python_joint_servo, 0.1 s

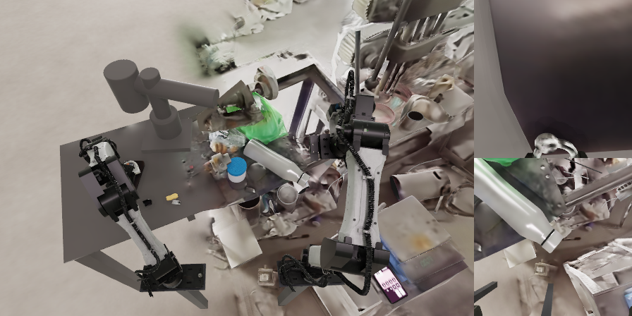R joints -13 76 99 -84 -7 -12, 272 -265 312, 49 2 -87, 1 -100 -1, 94. L joints 32 119 89 -62 0 -44, 322 424 35, -4 -3 -100, 97 -25 -3, 25. Camera -179 1 950, 56 0 -83, -3 -100 -2
right.servo_j([-0.223, 1.330, 1.720, -1.469, -0.125, -0.203])
right.gripper.move(0.094)
left.servo_j([0.558, 2.082, 1.550, -1.085, 0.004, -0.765])
left.gripper.move(0.025)

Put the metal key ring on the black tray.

left.servo_j([0.558, 2.100, 1.554, -1.034, -0.003, -0.730])
left.gripper.move(0.021)
